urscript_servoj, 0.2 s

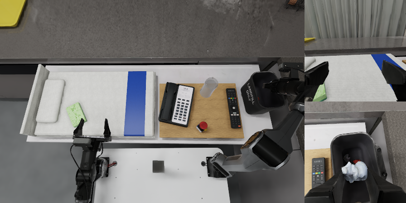R joints -45 93 -88 19 64 -44, 329 -528 222, 47 -10 -87, -9 -99 7, 36. L joints -3 -2 4 -2 1 3, 190 280 192, 100 -4 3, -3 -100 -4, 99. Camera 13 -9 933, 34 3 -94, -1 -100 -4
servoj([-0.7799, 1.6273, -1.5352, 0.3302, 1.1162, -0.7715]) # right
rq_move(163) # right
servoj([-0.0500, -0.0263, 0.0685, -0.0417, 0.0243, 0.0449]) # left
rq_move(0) # left

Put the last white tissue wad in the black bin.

servoj([-0.7785, 1.7247, -1.5391, 0.3601, 1.1106, -0.8362]) # right
rq_move(255) # right
